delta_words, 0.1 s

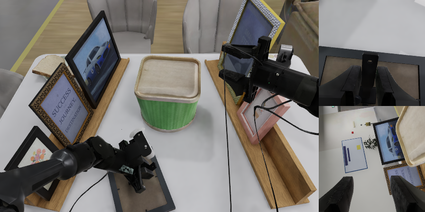R 155 352 453, -72 13 68, -1 98 -20, 48. L -44 640 322, 53 82 23, 38 1 -92, 17. Camera 706, -1 75 67, 100 1 0

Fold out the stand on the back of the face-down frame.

R right 0 tipaway 0 L right 2 up 12 away 7 tipaway 1 ccw 5 tipright 3 close 17
